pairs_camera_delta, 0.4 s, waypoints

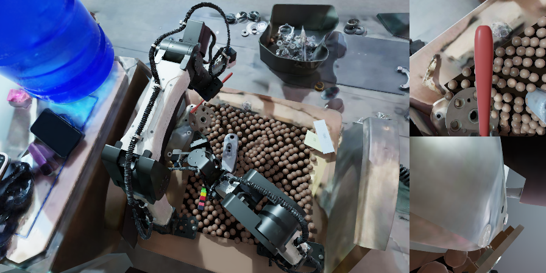R -26 -4 785, -24 -70 67, -26 -62 -74, 16. L 26 -146 652, 37 8 92, 63 72 -31, 10. Camera 776, -10 -32 -94

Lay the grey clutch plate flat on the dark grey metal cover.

R: position x=-10 y=-14 z=-19 rotation rx=+4.0 ry=-3.9 rz=+0.9 grip=+16 | L: grip=-10
